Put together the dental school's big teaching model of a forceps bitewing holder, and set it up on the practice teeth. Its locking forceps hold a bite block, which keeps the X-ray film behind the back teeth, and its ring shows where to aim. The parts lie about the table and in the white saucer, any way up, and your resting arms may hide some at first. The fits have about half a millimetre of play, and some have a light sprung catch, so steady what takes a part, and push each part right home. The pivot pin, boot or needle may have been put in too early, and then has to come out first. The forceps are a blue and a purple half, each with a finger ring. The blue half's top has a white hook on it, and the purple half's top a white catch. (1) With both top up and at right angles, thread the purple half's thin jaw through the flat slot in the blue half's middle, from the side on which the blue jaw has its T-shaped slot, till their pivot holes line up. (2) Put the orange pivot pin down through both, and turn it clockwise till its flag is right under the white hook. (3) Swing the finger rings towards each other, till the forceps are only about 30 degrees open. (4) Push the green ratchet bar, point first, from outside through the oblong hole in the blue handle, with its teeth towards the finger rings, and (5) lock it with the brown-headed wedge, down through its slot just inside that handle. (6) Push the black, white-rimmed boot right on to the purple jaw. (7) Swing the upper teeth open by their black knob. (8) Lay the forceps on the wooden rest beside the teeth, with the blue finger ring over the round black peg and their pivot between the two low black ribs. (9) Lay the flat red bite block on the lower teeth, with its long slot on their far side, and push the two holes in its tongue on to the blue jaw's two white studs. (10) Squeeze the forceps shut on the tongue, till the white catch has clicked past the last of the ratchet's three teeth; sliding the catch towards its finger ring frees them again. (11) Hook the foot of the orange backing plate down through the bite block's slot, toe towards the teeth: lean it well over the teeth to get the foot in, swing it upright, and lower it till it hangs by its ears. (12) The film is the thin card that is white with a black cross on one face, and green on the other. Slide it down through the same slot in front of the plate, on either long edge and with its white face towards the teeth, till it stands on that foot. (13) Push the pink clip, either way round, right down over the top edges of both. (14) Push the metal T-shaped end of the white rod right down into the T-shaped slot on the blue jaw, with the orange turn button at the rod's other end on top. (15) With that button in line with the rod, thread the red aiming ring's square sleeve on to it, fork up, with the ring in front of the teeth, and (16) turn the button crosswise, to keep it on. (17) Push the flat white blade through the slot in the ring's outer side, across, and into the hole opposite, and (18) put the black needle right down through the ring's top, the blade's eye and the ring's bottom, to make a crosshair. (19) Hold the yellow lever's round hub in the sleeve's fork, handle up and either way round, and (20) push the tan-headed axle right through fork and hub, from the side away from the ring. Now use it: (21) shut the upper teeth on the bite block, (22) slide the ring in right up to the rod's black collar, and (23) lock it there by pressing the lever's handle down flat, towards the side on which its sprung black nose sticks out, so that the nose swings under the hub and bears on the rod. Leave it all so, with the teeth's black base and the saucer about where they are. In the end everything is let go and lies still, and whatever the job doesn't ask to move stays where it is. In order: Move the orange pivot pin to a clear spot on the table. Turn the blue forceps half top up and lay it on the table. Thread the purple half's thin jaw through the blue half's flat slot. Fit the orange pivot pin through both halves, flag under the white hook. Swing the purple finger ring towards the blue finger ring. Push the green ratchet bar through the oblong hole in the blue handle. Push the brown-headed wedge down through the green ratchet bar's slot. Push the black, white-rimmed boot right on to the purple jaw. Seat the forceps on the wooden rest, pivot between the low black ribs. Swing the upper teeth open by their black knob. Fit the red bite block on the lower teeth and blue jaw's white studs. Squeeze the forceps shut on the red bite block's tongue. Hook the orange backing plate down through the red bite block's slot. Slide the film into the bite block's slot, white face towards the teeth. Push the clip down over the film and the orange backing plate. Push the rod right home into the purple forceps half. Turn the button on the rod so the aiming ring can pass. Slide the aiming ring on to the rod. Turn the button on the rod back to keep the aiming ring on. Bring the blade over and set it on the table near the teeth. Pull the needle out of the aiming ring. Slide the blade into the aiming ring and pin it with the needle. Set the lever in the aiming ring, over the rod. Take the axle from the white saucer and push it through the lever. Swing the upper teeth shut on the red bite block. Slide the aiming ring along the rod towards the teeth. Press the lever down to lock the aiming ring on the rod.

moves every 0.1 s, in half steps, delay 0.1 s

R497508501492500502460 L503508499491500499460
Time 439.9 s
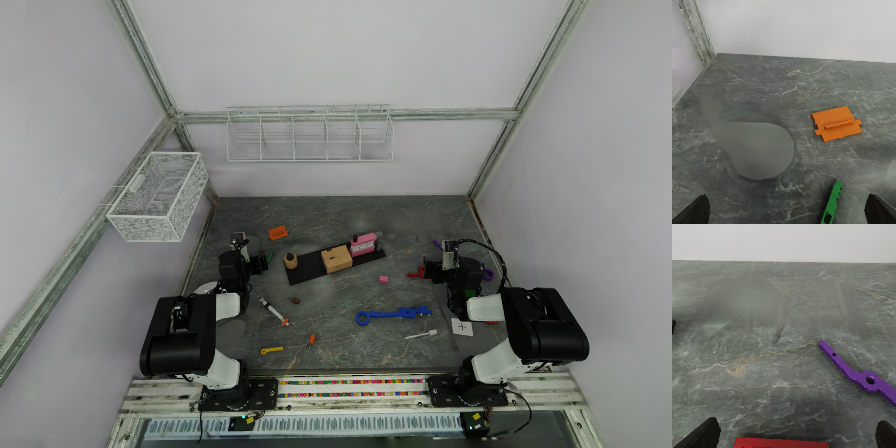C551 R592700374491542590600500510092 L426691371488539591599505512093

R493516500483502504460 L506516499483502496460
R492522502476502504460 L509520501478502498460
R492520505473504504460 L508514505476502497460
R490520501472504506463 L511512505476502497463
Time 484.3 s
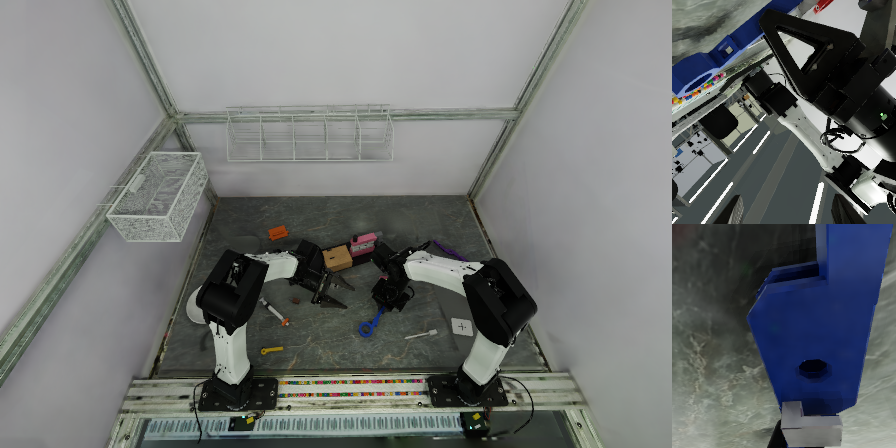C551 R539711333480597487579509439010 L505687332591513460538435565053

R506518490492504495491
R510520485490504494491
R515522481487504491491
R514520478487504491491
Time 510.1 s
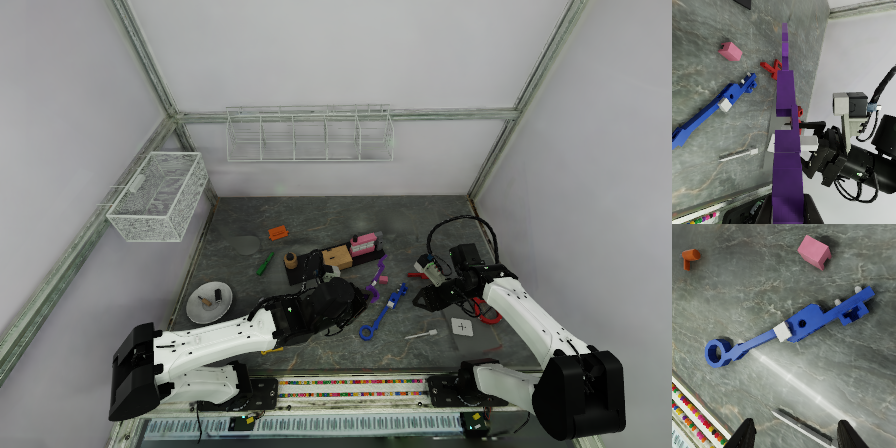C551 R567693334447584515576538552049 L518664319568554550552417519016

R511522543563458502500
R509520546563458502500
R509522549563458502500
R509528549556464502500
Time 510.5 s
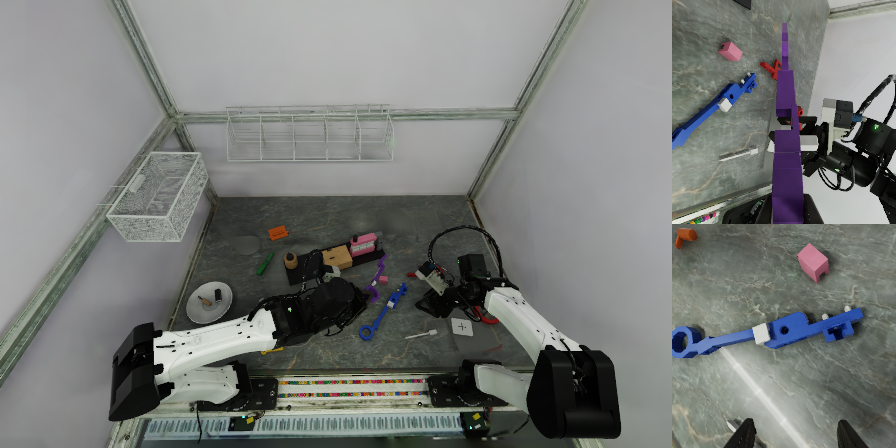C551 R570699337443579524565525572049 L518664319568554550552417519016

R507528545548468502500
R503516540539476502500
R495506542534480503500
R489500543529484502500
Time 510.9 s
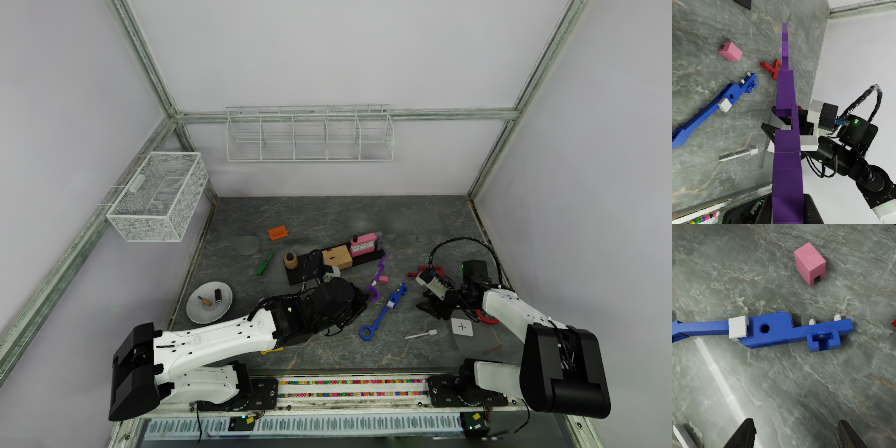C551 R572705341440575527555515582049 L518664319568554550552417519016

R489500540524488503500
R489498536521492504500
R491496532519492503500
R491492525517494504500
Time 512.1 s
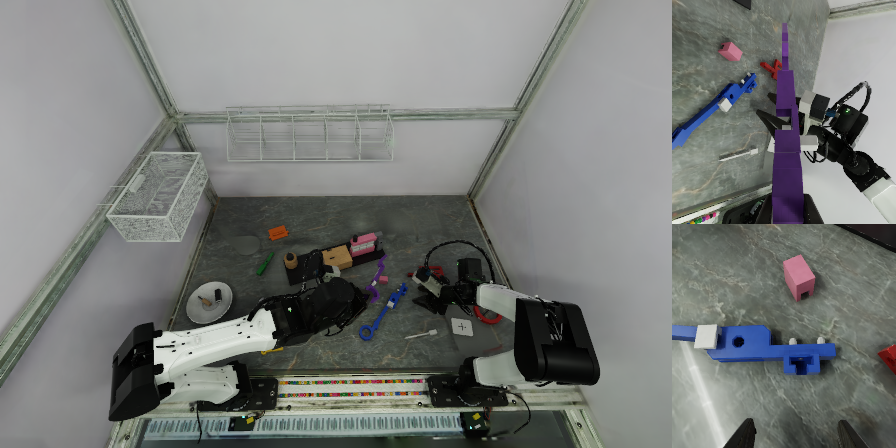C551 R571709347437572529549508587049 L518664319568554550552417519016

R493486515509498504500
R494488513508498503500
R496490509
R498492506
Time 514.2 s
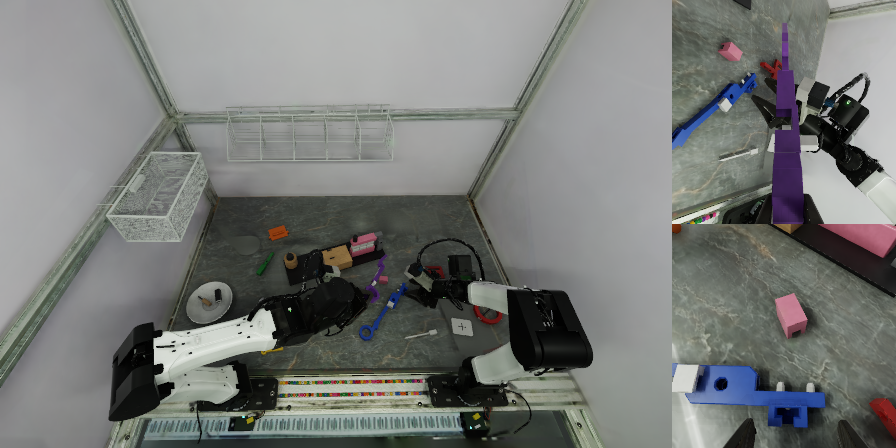C551 R564710354434568533546502589049 L518664319568554550552417519016

R498536496493504496500
R497536493492504495500
R501532491493504496500
R504528491493504496500
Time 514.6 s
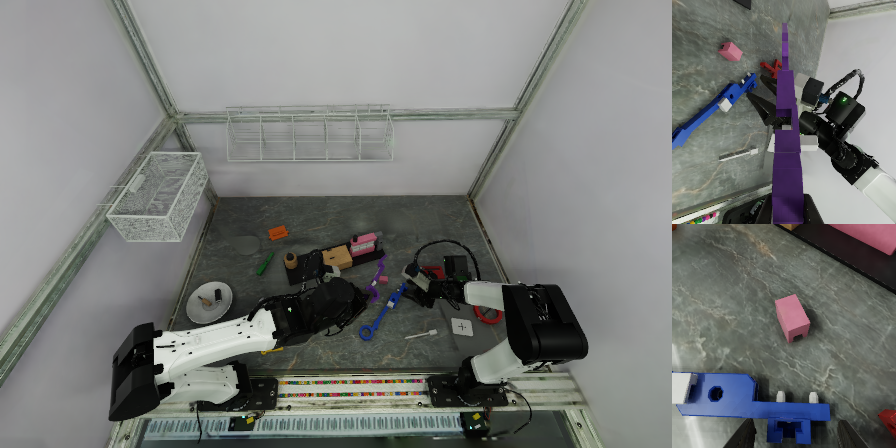C551 R562712354434568532546503589049 L518664319568554550552417519016

R508524491494506494500
R508524491494504494500
R508524491494504494500
R508524491493504496500
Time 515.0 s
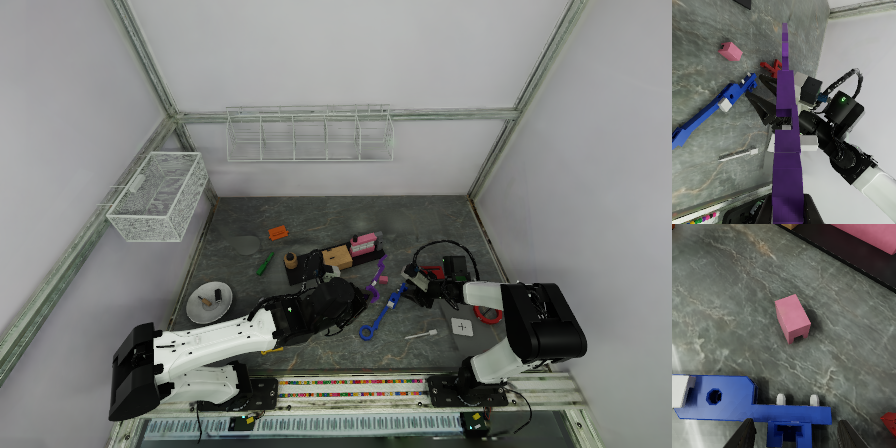C551 R563712354435568532546503589049 L518664319568554550552417519016

R506520490493504496500
R504514493
R503506499
hold
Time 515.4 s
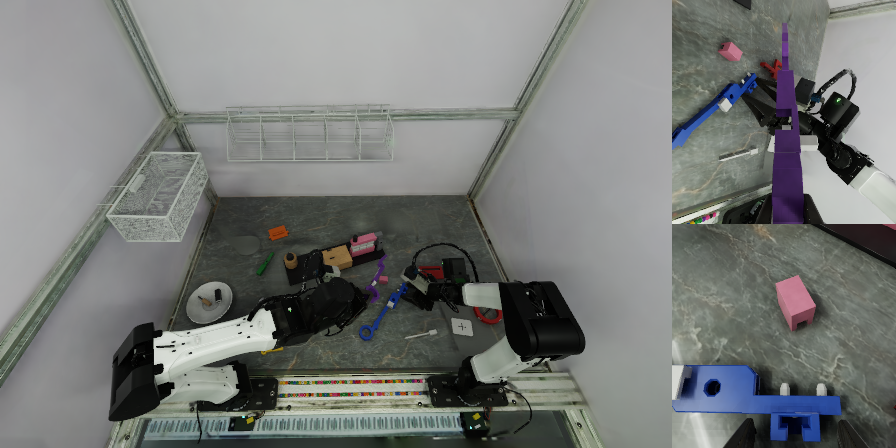C551 R563715353436571531548504588049 L518664319568554550552417519016

hold
hold
hold
R500498500500500500465
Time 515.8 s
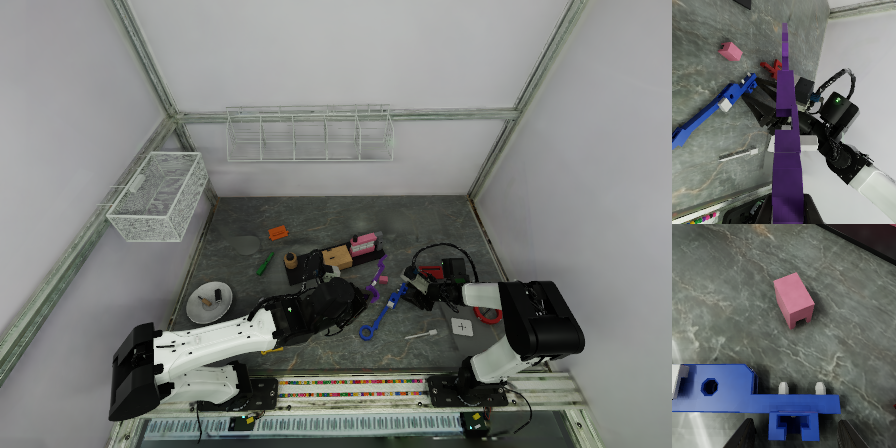C551 R564715353437571531548504588049 L518664319568554550552417519016

R500498500500500500465
R500498500502500501481
R500498500502500501489
R498498499502500501489
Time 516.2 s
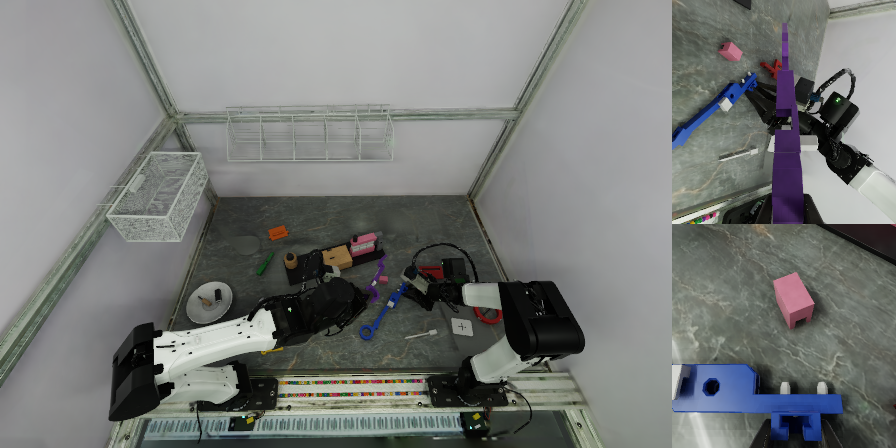C551 R564715353437571531548504588026 L518664319568554550552417519016

R498498499502500501489
R499490490497498501490 L498506503507502507490
R499484483494494498490 L495514504516506515490
R498476473491492499490 L493520507524510522490
R499470471489492498490 L491524511528510527490
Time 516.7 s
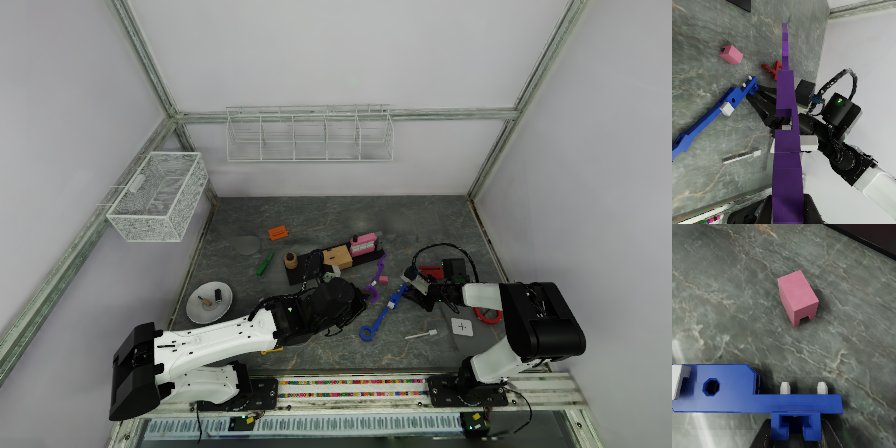C551 R564715351437572529548507588026 L517665319566555551556418515016

R521456485497492498490 L491530511528512527490
R547444497501494498490 L490532508528512527490
R554446501504494500490 L491532506524510525490
R560450491503494502490 L491532506524512525490
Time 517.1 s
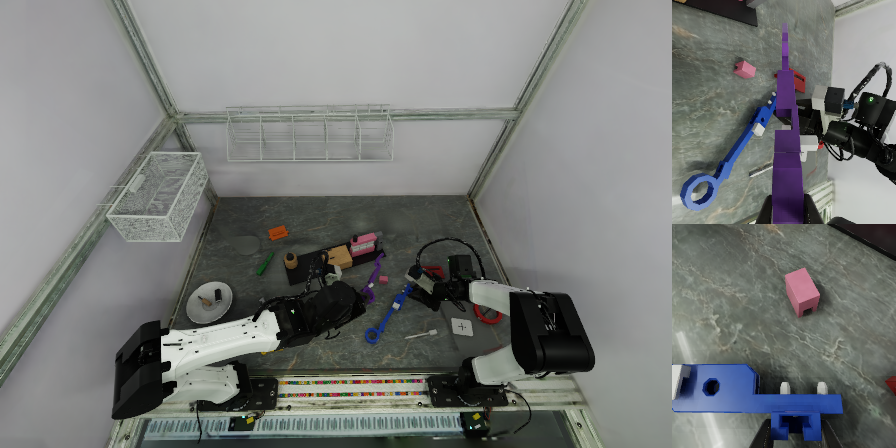C551 R570709351439574529548505588026 L515671320562558553567426503016

R558458476501492506490 L492534505526512526490
R553464472500492507490 L492532505524512525490
R543464473502492508490 L494526506525510523490
R534464472503492509490 L496518507525510521490
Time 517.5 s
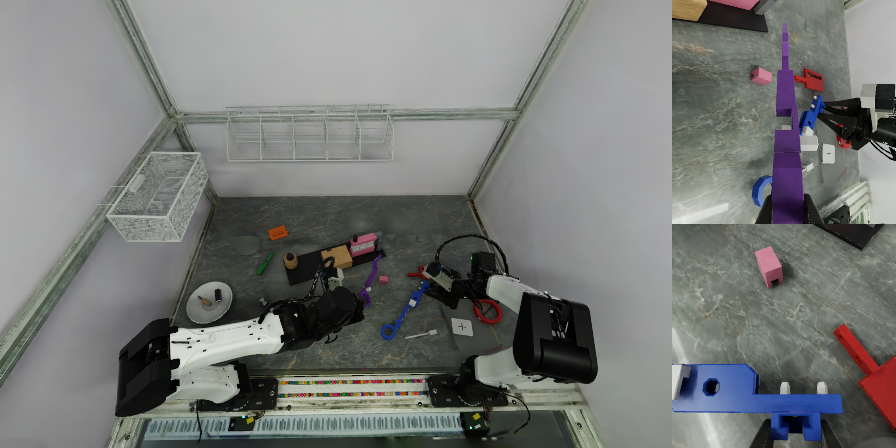C551 R581705350440574531549504587026 L514677321558560555576435492016

R534464472503494509490 L495516508525510521490
R538462474505496510490 L495518508525510521490
R519464481505494510490 L496520509526510522490
R501470487503494509490 L496518509528510523490
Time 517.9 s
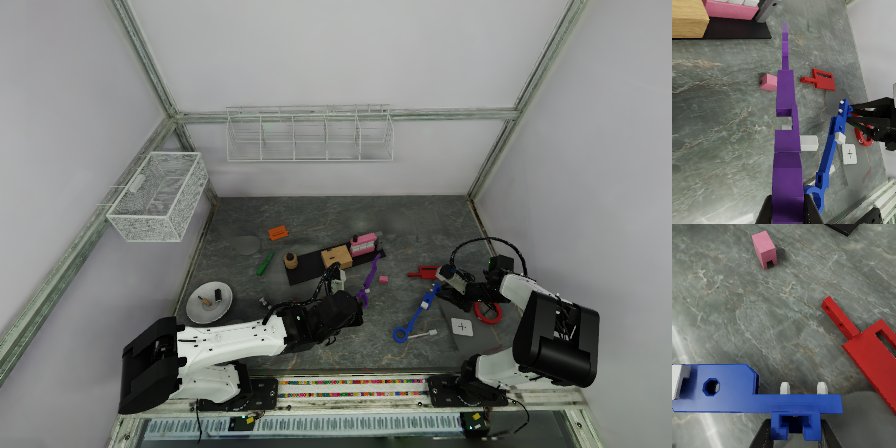C551 R590703347440573533550503586026 L512680322555560558581444481016

R488476490502492511490 L497516512529510521490
R487478491501494510490 L497512512531510522490
R487478494501496510490 L494524513533512526490
R488480497502498508490 L494534510537514531490
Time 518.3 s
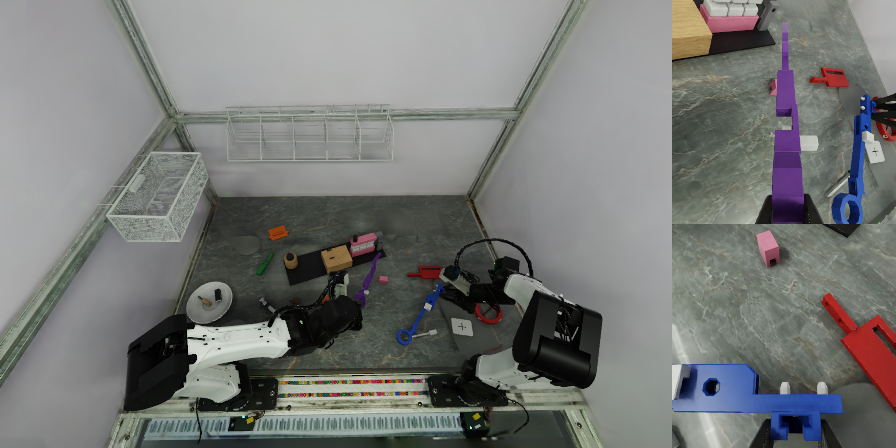C551 R589702346439572531548503588026 L512684323552558563585457470016

R491482499502498508490 L491544511539516535490
R494488498 L492544512541516536490
R497492498 L492546512539516535490
L492550512539516532490
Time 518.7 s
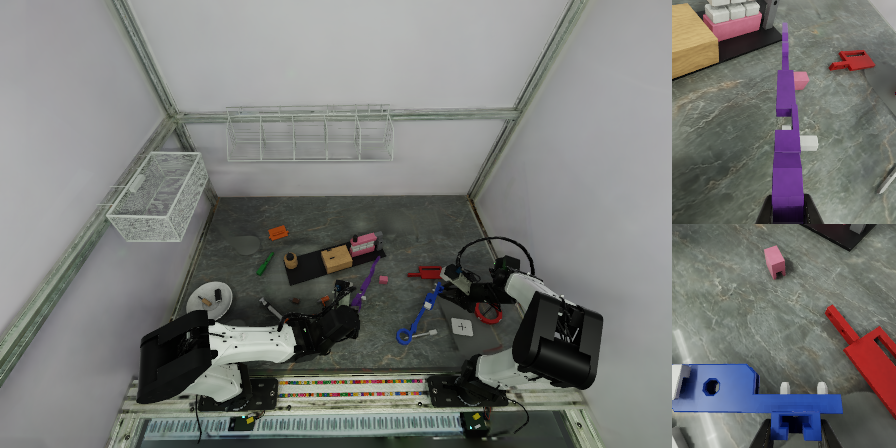C551 R588700346436570531547504588026 L509694324546558567588480457016

L494552510533512526490
L496544509528510520490
L503528509523508512490
L506514509520506506490
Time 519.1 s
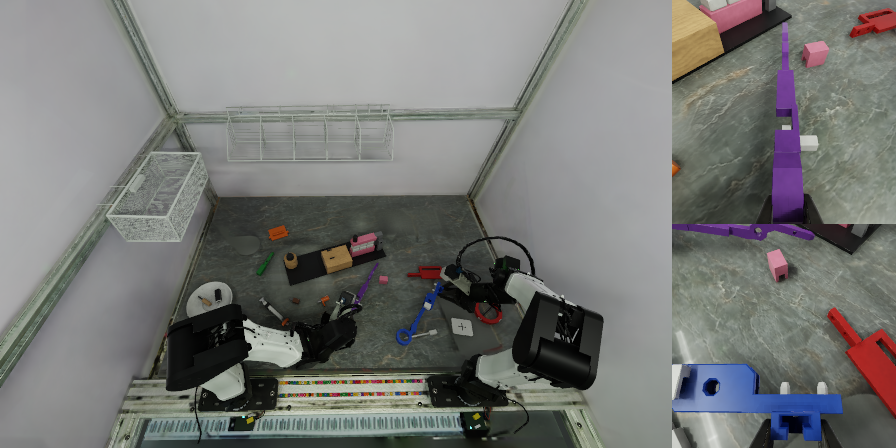C551 R588700346435570531547504588026 L507705324542557570586499450016

L505508508517504504490
L504508505512502500490
L502508504507500500490
L502510501
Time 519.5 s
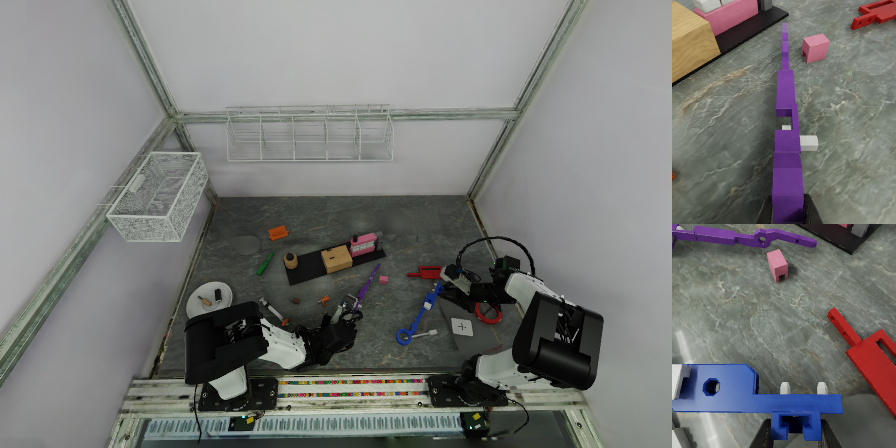C551 R588700346435570531547504588026 L507707325542555572585503448016

L499510502
L496512500
L496514500502498504490
L496510500
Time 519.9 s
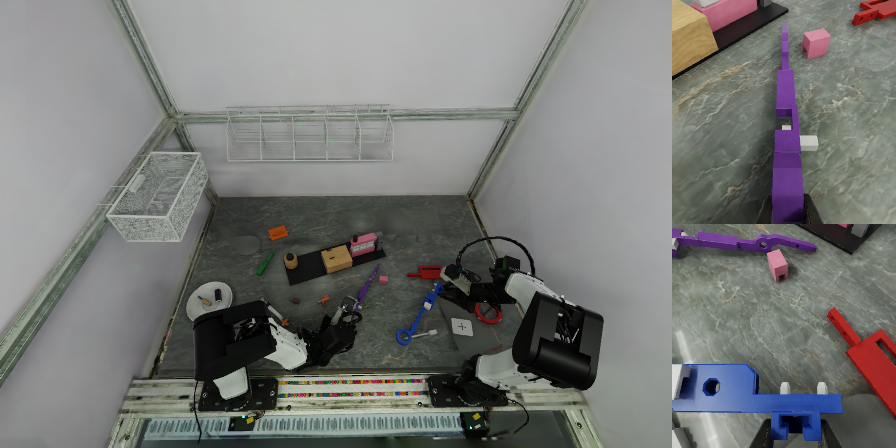C551 R588700346435570531547504588026 L507710325542555572585503448016

L497504501
hold
hold
hold
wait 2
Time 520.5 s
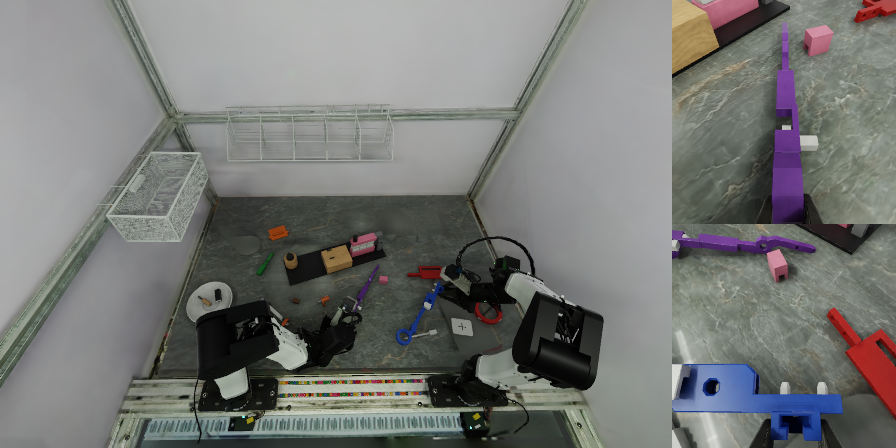C551 R588700346435570531547504588026 L507710325542554573586504448016

hold
L500502500500500500514
L500502500500500500513
L500500500500500500511
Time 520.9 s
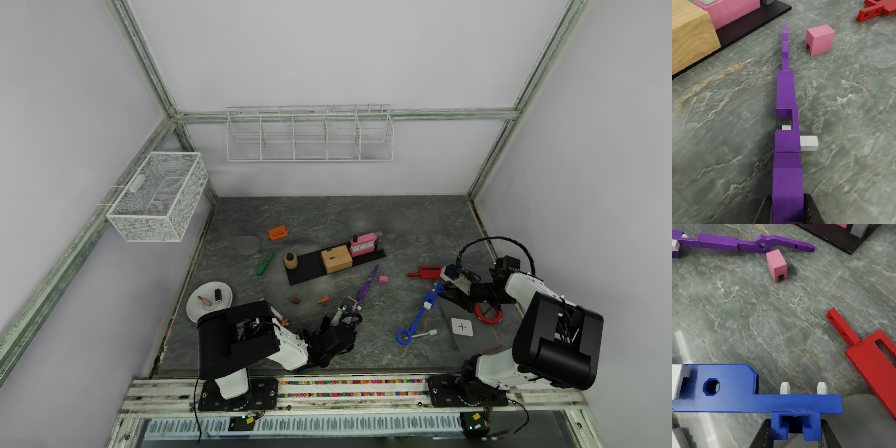C551 R588700346435570531547504588026 L507710325541554573586504449027

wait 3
L494498491
L487496487498500503500
L485496486
L484488485
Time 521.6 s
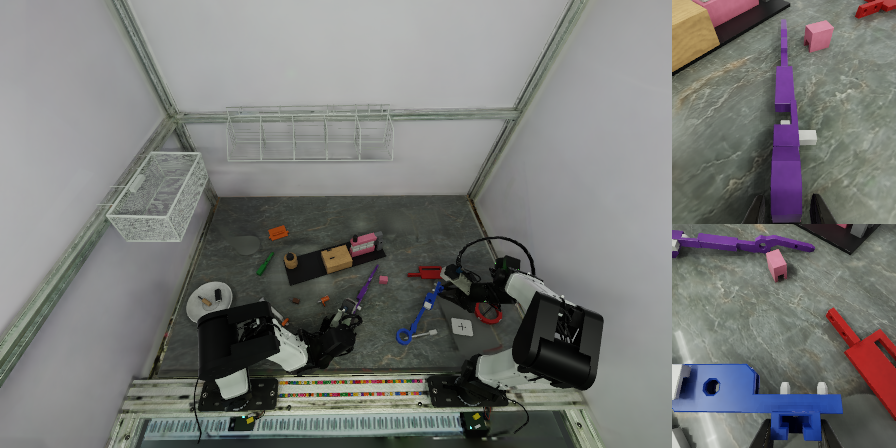C551 R588700346435570531547504588026 L506710324541555573585505448027

L484484480
L484484480498498499500
L486486484
L487494491
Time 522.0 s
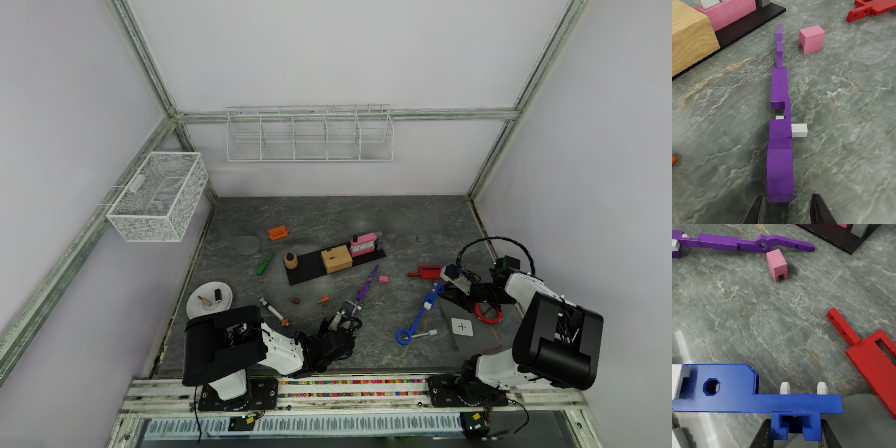C551 R588700346435570531547504588026 L506707321542554573585505447028

L487498494
L488500497
L489500498
L491498499
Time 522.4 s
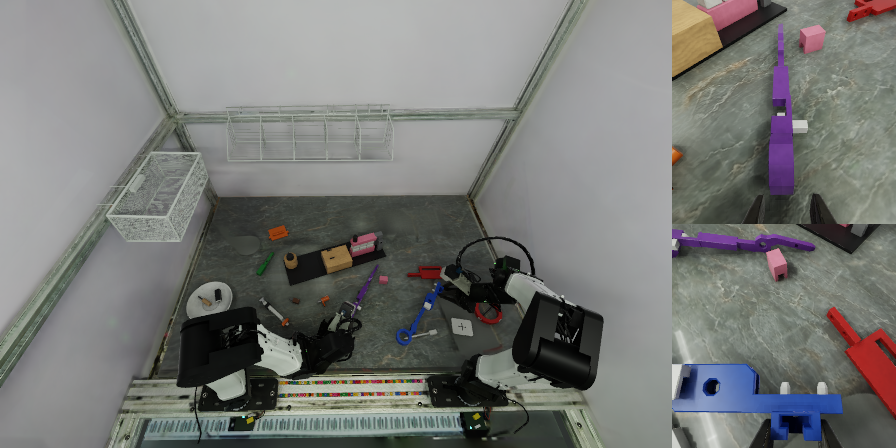C551 R588700346435570531547504588026 L505707321541554573585505448028

L491498499
L494498498
hold
hold
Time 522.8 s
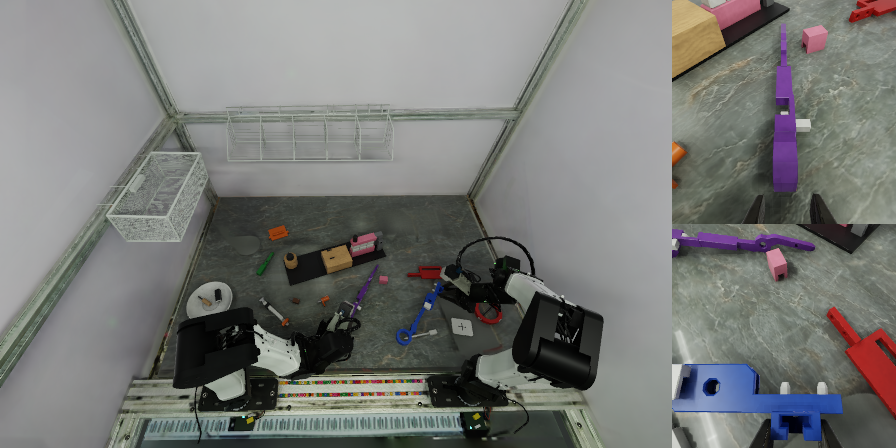C551 R588700346435570531547504588026 L504707321541555573586505449028

hold
hold
hold
hold
L493510496490502508512
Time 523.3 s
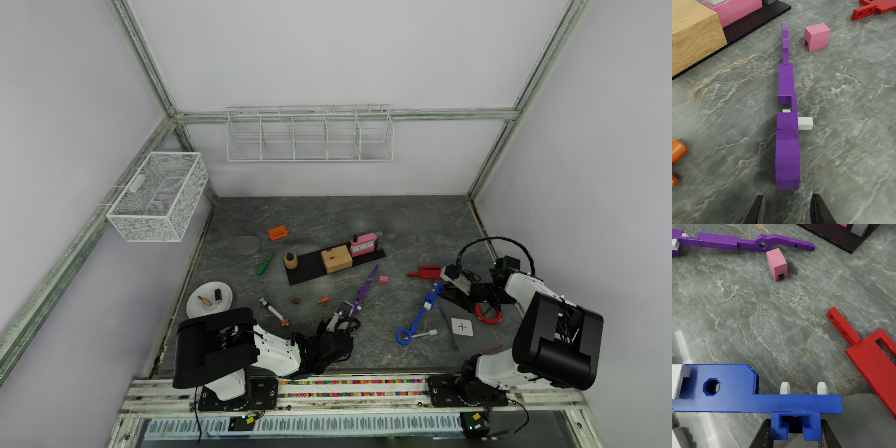C551 R588700346435570531547504588026 L504707320541555573586505449028

L485520490479504518512
L479526484469504526507
L481530481462506530500
L495514490459504526500
